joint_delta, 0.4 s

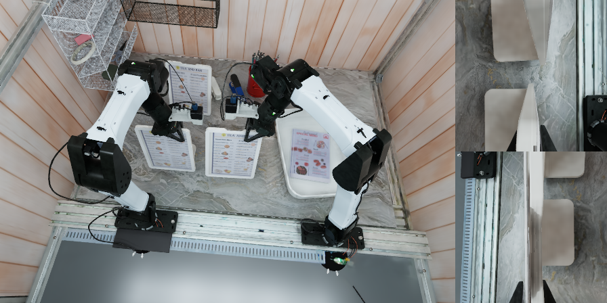R joints 42 108 112 -87 -29 -45, 220 0 234, -25 44 -86, 96 3 -26, 15. L joints -7 86 82 -93 27 83, 216 201 206, -16 -43 -89, -99 2 17, 15. Camera -188 38 921, 46 2 -89, 8 -100 2

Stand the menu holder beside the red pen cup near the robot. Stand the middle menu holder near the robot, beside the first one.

R527546504535516550485 L500507470510493493485
